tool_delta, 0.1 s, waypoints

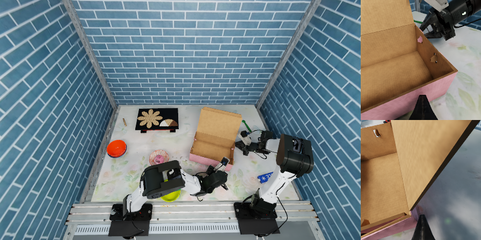R 354 838 502, -76 47 45, 54 7 84, 0. L 241 820 348, 57 39 72, 78 3 -63, 0. Camera 889, 1 77 64, 100 -1 0

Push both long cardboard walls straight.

R510470506512510506500 L512495500502506493500
